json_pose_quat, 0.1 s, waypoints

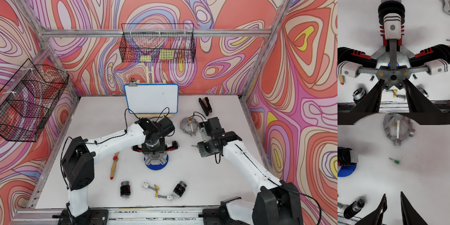R 269 -234 127, 35 10 -93, 27 -96 0, 27. L 270 8 115, 19 -1 -98, 3 -100 1, 41. Camera -124 -58 881, 64 0 -77, -1 -100 0
{"right": {"position": [0.269, -0.234, 0.127], "rotation": [0.024, -0.973, -0.135, -0.186], "gripper": 0.027}, "left": {"position": [0.270, 0.008, 0.115], "rotation": [0.005, 0.995, 0.016, 0.096], "gripper": 0.041}}

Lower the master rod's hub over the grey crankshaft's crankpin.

{"right": {"rotation": [0.027, -0.973, -0.137, -0.183], "gripper": 0.028}, "left": {"position": [0.270, 0.007, 0.107], "rotation": [-0.001, 0.995, 0.015, 0.094], "gripper": 0.000}}
